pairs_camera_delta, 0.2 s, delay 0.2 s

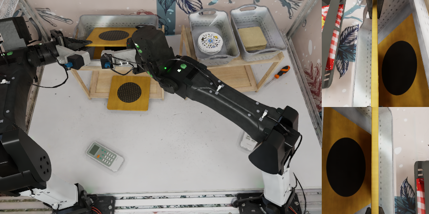R -91 -186 661, -50 -52 69, 0 -79 -61, 6. L -219 -190 664, 78 -37 50, -1 80 60, 6. Camera 808, 0 -44 -90

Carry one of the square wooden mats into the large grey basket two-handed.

R: position x=+6 y=+1 z=+0 rotation rx=+1.0 ry=+0.5 rz=+0.0 grip=+15 | L: position x=+5 y=+0 z=+1 rotation rx=+0.7 ry=+0.7 rz=+0.1 grip=-6
